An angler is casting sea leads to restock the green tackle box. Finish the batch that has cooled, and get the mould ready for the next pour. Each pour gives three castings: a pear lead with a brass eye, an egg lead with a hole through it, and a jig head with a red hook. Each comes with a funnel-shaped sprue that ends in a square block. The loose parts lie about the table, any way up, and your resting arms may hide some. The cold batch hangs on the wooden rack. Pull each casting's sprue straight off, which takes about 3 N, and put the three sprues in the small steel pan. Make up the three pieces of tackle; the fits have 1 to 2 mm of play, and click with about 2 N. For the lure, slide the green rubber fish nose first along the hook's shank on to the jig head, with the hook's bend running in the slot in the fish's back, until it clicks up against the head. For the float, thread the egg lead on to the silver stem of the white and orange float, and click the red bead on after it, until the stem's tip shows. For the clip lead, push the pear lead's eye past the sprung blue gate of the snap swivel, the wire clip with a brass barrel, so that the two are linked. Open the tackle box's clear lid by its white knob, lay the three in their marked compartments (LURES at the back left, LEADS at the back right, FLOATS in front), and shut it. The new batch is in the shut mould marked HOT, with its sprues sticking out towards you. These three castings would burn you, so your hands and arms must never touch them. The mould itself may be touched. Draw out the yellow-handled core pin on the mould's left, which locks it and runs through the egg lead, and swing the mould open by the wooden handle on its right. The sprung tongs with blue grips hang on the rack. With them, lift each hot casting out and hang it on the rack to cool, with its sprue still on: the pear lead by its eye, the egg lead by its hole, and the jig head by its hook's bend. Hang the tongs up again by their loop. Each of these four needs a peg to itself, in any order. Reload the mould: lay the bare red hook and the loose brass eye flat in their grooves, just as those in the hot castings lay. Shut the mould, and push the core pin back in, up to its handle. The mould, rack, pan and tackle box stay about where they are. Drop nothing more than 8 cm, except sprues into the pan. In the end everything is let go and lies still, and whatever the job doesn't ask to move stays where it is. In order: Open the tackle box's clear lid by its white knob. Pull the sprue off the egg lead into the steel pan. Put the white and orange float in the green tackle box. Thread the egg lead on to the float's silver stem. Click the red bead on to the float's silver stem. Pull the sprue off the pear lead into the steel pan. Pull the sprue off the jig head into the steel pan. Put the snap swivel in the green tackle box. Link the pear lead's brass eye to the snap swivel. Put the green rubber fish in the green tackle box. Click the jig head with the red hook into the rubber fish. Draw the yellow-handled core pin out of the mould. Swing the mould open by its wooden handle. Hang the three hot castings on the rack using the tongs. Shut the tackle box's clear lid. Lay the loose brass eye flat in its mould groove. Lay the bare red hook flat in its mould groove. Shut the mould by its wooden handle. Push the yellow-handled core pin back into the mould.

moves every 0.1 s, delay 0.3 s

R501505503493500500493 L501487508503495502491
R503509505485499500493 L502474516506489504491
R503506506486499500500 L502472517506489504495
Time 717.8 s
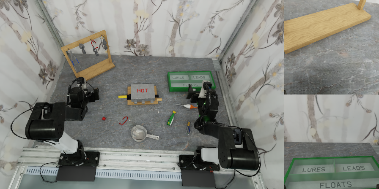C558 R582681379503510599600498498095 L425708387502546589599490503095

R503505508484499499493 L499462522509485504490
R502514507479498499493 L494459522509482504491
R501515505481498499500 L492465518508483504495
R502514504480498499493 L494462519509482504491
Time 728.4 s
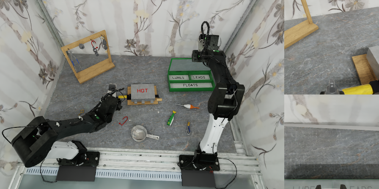C558 R585676431497570572600500504020 L467692369508539592598512486015

R499500514505499500490 L524518461490513501490
R499499506503500500490 L524518461490513501490
R499499504 L524517460491513500490
R499499504 L524517461491513500490
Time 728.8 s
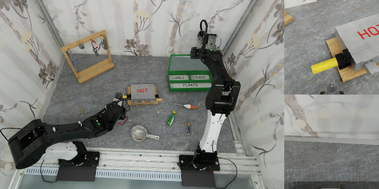C558 R585677439497564576600500504020 L477696358523546586595511469015

R500499504 L523516461491513500490
R499499504 L523516462491513501490
R499499503 L524517462490514501490
R500499502 L523517464490513502490
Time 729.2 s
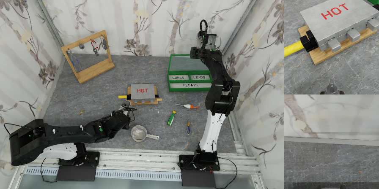C558 R585677439497564577600500504020 L486701346536552577588509453015

R500499501 L516512473492509501490
L515508477494507500490
L515504481495506499490
L515503482495506499490
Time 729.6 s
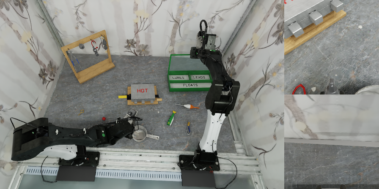C558 R585677440497563577600500504020 L494706334546559566580506440015

L515501484496505499490
L513499487497504498490
L512498488497504498490
L510498490497503498490
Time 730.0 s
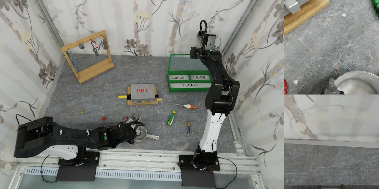C558 R585678440497563578600500504020 L497709329550563560575504434015

L511497490497503498490
L511497490498503498490
L511496490498502498490
L509496493498501498490
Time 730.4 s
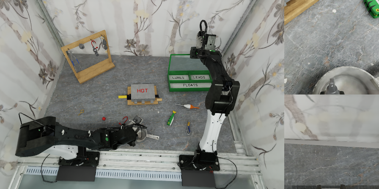C558 R585678441497563578600500504020 L499710326552564556572503430015

L507495496
L505495497
L504495498
L504495498
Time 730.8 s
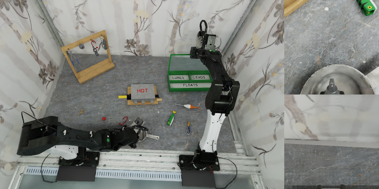C558 R585678441497563578600500504020 L501711323553565554570502428015

L504495498
L503496498
L501498498
hold
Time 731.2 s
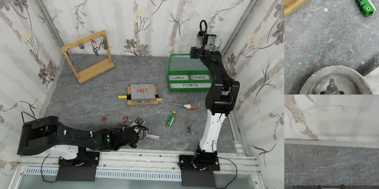C558 R585678441497563578600500504020 L502710323554565554570501429015

hold
hold
hold
hold
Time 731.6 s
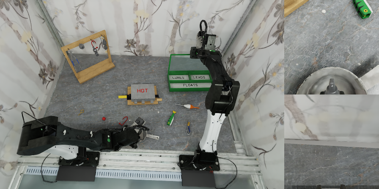C558 R585678441497563578600500504020 L502710323554565553570500429015

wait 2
R500499500500500500516 L500499500501500499522
R500499500500500500516 L500498500501500499522
R500499500500500500514 L500499501501500499518
R500497501
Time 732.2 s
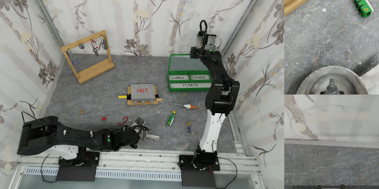C558 R585678441497563578600500504020 L502710323554565553570500429017

R501496501
R501496502
R500496502 L498502501
R500496501 L498502500
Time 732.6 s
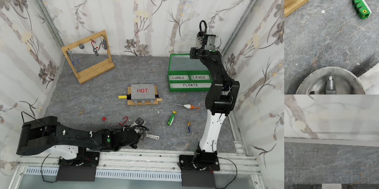C558 R585678440497564577600500504034 L503709323555565553570500428036

R502490488501498500500 L489491501501498501500
R505483475501497500500 L481479501501496502500
R505479470501497499500 L478475501502495502500
R504480473503492499500 L474480512502491503500
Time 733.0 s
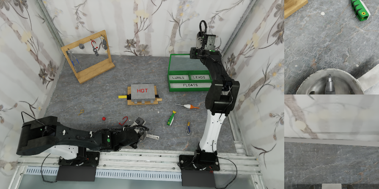C558 R585678440497564577600500504034 L503709323555564554570499429036

R504491476502488499500 L472487523503487504500
R503507475500484499500 L469489531503485504500
R501509484500487499500 L477491525503488503500
R497508484501485499500 L478488525503488502500
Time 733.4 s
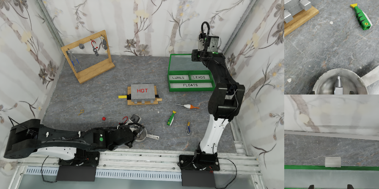C558 R585675431495564576600499507034 L498701324554561558573500432036

R496503482503483499500 L478486527504488502500
R496503477503481499500 L474482533505485502500
R498503476503480499505 L473479535506485501505
R499504476503480498505 L473478534506485501505
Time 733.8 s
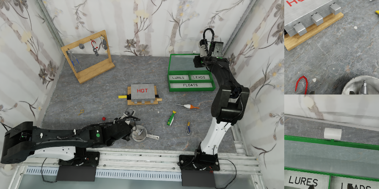C558 R586681424487568572598499518034 L490698333545559567582503443036

R497506476503479499500 L472479534506486502500
R495508474502478499500 L472479534506486502500
R495509472501478499500 L473479534507486502500
R494510470500478499500 L474478534507486501500
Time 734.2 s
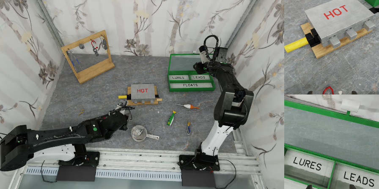C558 R587684416477569569594498533039 L482693344533555577591505458040

R494512468500478500500 L475476535507486500500
R493513467499478500500 L476475536507486500500
R494513466499479501500 L477477536507486500500
R494513466498479501500 L477478535507486500505
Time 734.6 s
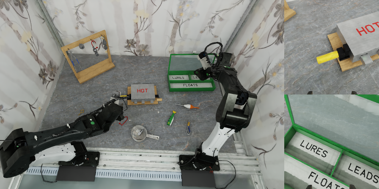C558 R587688408467570564587496549039 L473688355519551584596508474040

R493513465498478501500 L476478536507486500505
R493513465498478501500 L476476536507486500500
R492515463497478502506 L475475537508486500500
R493517461497479502506 L475475537508486500500
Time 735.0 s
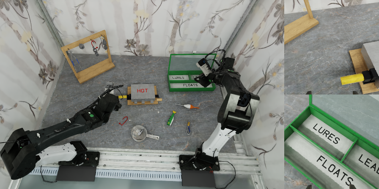C558 R587693400459572556577495564039 L464683365505546589599509490044

R492518461496479503500 L475476536508486499500
R492519461495479503500 L475476536508486499500
R492519461495479503500 L475476536508485499500
R492521461494480504500 L475476536507485500500
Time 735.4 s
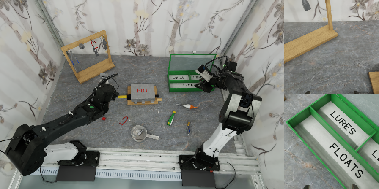C558 R588696392452574547564493577044 L456677377490540591599509507045

R492524459493480505500 L474476536507485500500
R492526458492480505500 L473477536507485500505
R492524458492480505500 L472478535507485500500
R492523458492481505500 L472479535507485500500
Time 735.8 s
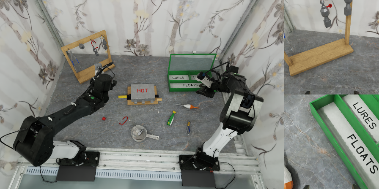C558 R588700383447576537548491587044 L448672388476534591597507523045

R492523457492481505500 L472479535507485499500
R493522458491482504500 L474480532507485499500
R494518465491486504500 L481486523505489499500
R494513474492491504500 L484489519504491499500
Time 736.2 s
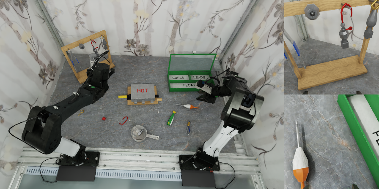C558 R587705375443578526532492595044 L440666399462528588592505538049

R494509480492496505500 L485491517503492499500
R494507482492498506500 L485491519503492499500
R494507484491499506500 L486493516503493499500
R494507484491500506500 L488496513502494499500
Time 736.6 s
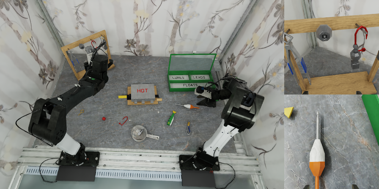C558 R587708369441579518519492598044 L434661406452524585587502549049

R494506485491500506500 L490498512502495499500
R495504487493501505500 L492497512502495499500
R496502490495500504500 L492497511502495499500
R496500495497500503500 L492497511502495499500
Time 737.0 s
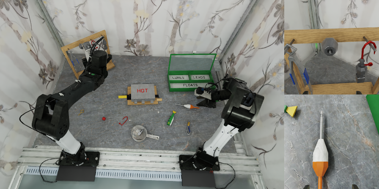C558 R587709368440579515518494598044 L431658410447521582584501554049

R497499499 L491498510501496499500
R498498501 L493500508500497499500
R499497503 L495501506
R500497503 L497503505
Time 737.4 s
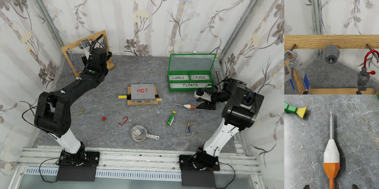C558 R586711365438577511518501598044 L429657412444520580582500557049

R500498503 L497504505
R500498503 L497505504
R501498503 L497505504
R501499503 L498504503
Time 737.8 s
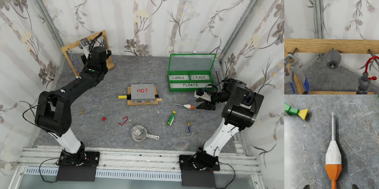C558 R585711364437577510518502598044 L429656413443519580581498559049

R501499503 L499503502
hold
hold
hold
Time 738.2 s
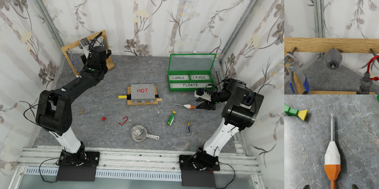C558 R585710365436576511518501598044 L428657414442520579581499559049

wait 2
R493508502 L494500510
R485516503 L488500518
R480523503 L483500525
R477525502 L485500525
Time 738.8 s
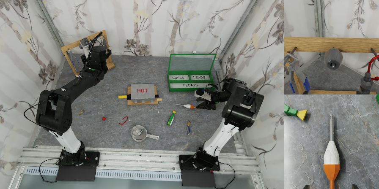C558 R585710365437577511518501598044 L428657414442521579580499560049

R485520503 L492499519500504500500
R490516503 L496498516501504501500
R493513502 L497497515501504501500
R492512500 L496496516501503501500
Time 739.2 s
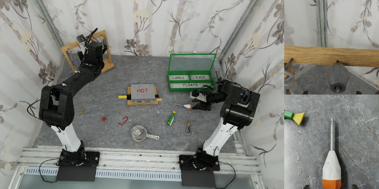C558 R580715366437577510516500599044 L421658421440521577579499562049

R492511499 L496497514501503501500
R493510498 L497497510500503501500
R492510497 L501498507500503501500
R491511497 L503497505500503501500
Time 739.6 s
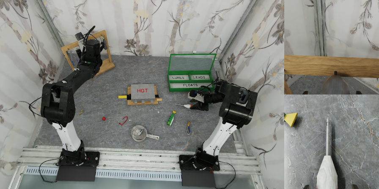C558 R579718367437577512517499598044 L419658425441521578579498561049

R490512497 L503498503
R490512498 L503499503
R492510497 L503499502
R494508497 L503499502
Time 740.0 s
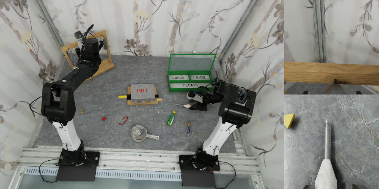C558 R577719368437577512517499598044 L418657427441521578580498561049

R496506496 L502499502
R496506496 L502499502
R496505495 L501499501
R496505495
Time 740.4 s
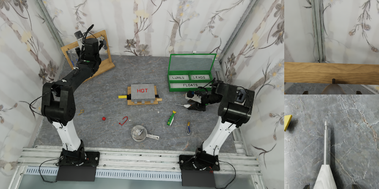C558 R576721368437577512518498598044 L418658427442521579580499560049

R496504496
R498503498
hold
hold
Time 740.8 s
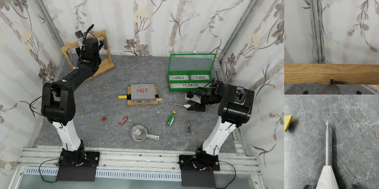C558 R576722368437577512518500598044 L419657427443521579581499559049

R500500500500501500460 L500501500500500500460
R500500500500501500460 L500501500500500500460
R500500500500500500477 L500501500500500500470
R501499500501500499478 L500501500500500500474
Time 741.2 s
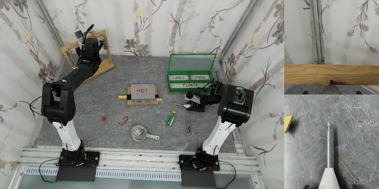C558 R575722367437577511518500598034 L419657427443521579581499559040

R501499500501500499478 L500501500500500500474
L500501500500500500474
hold
hold
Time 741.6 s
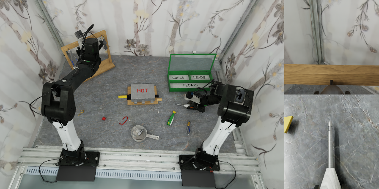C558 R575722367437577512519501598024 L419657427443521579581499559027

hold
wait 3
R500485500 L506499493
R500472499 L512497487
R497464500501499501490 L518496478
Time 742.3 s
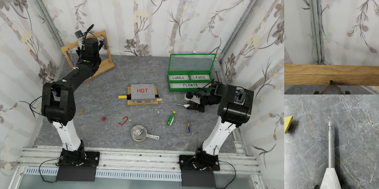C558 R575722367437577512519500598024 L419657428443520579581499559027

R494462502502498501490 L524494469
R490468503503497502490 L529494465498502499490
R486473502504496504490 L530496465498504498490
R484475503505496505490 L533501469496510495490
R484474505507497505490 L536504472495515492490
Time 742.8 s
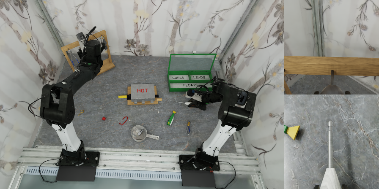C558 R575714367437577513518498598024 L422656423442519579581499559027

R483472507508496506490 L535502475495519490490
R483472508509496506490 L537501476496521489490
R483474507508496506490 L539503476495523488490
R483474508508496506490 L542505477494524488490
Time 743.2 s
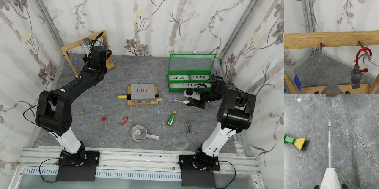C558 R571710367436575514515495599024 L432659414452525584587499550027

R483474508509496506490 L543506477494524488490
R483474508509496506490 L543506476494525488490
R483474509510496506490 L544506475494525487490
R482475510510496506490 L544505475494525487490
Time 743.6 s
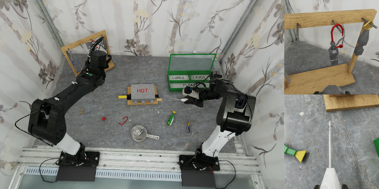C558 R566705368433572515512490599024 L443661408473534590595493531027

R482476510510496507490 L544504474494525487490
R483476510510496507490 L545505474494525487490
R483477510510497507490 L545504473494525488490
R483477510510497506490 L545504473494525487490
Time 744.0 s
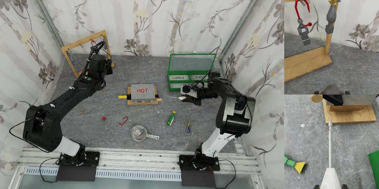C558 R562701369430569517508484598024 L454665402499542591598484509027

R482478509511497506490 L545502472495526487490
R482479508510496507490 L544502471495526487490
R482481507509496507490 L544500471495526487490
R483482507509496507490 L545497472496526486490
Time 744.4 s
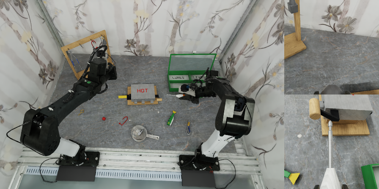C558 R557697370427565519505477597024 L466669396524548585596474488027

R482483507509497507490 L546495473496526486490
R482483507509497507490 L546496472496526486490
R482483507509496507490 L546498473496526486490
R483483508510496507490 L546503473495526487490
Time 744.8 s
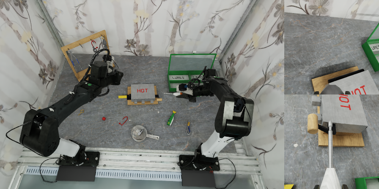C558 R553694371424562520503472596024 L477673389547550572587463469027

R483485507510496507490 L545505472494526487490
R482485507510496507490 L545503472494526487490
R482485507510496507490 L544501471495526487490
R482485508510496507490 L544500471495526487490
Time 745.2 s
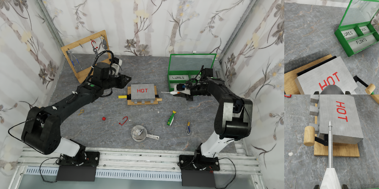C558 R548692372421557521500466594024 L488674382568548556573452452027

R483485507510496506490 L542498472495526487490
R484485506509497506490 L538496474496524487490
R487485506508498505490 L531492479497520488490
R486485505507498505490 L521485485500514491490
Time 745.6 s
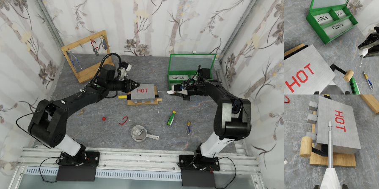C558 R544691373418553522499460592024 L500679375583544535556441441027

R485485504507498505490 L514481491502509493490
R483485502506498504490 L509480494503505494490
R485485502505499504490 L508483496502504496490
R487484503505499503490 L507485496501503496490
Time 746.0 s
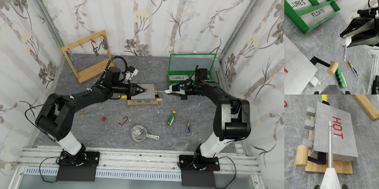C558 R540690374417551523498456590024 L507682370590539518541434437027

R489486503504500503490 L506487496501503497490
R489487503504500502490 L505489496501502497490
R489488502503500502490 L503491497
R491489503504500501490 L501493499
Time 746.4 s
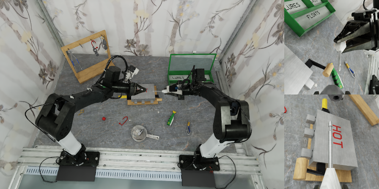C558 R536689373416549522497455589024 L508680369592537517538434436027

R495490504504501501490 L500494500
R498492505504501501490 L500495500
R499493506504501500490 L500495500
R499493506504501500490 L500496500
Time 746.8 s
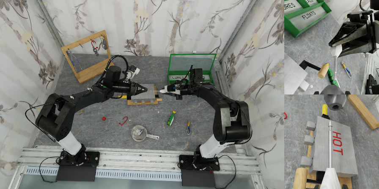C558 R533687372415548521497455589024 L509679369592535515536433436027

R499493506504501500490 L500497500
R499493505504500500490
R499495504503500500490
R500496503
